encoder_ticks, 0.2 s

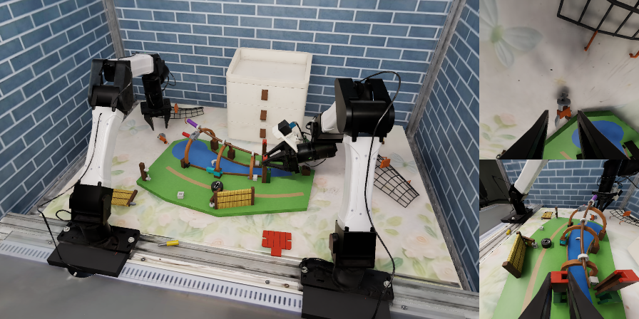R joints 12 115 64 -34 -74 -85, 308 -82 98, -15 95 -28, 99 16 0, 20. L joints 2 139 124 -72 -1 -24, 480 333 60, 4 2 -100, 46 -89 1, 42. Camera -467 -153 704, 77 15 -62, 20 -98 0
2180,3355,2776,1665,1211,1084,20,2075,3629,3455,1227,2041,1770,42

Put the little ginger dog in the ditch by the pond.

2135,3367,2784,1593,1241,1028,0,2075,3629,3455,1227,2041,1770,43
